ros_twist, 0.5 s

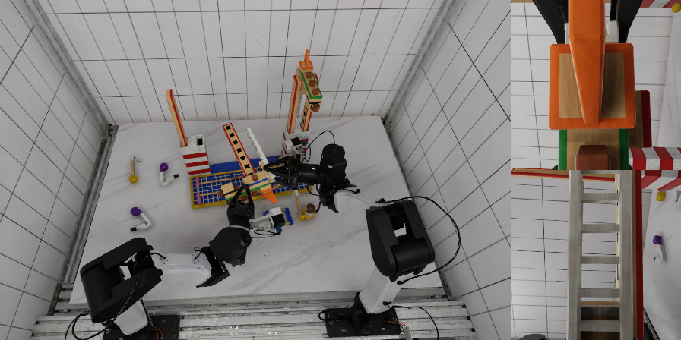R 375 -56 214, 16 99 -4, 6 -5 -100, 31. L 311 9 209, 98 -18 5, 5 -2 -100, 31. Camera -99 -2 933, 55 -2 -83, -4 -100 0

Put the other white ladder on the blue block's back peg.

right_twist: {linear: {x: -0.001, y: 0.002, z: 0.000}, angular: {x: 0.00, y: 0.00, z: 0.00}}
right_gripper: {position: 0.000}
left_twist: {linear: {x: 0.001, y: -0.002, z: -0.001}, angular: {x: 0.01, y: -0.01, z: -0.01}}
left_gripper: {position: 0.053}
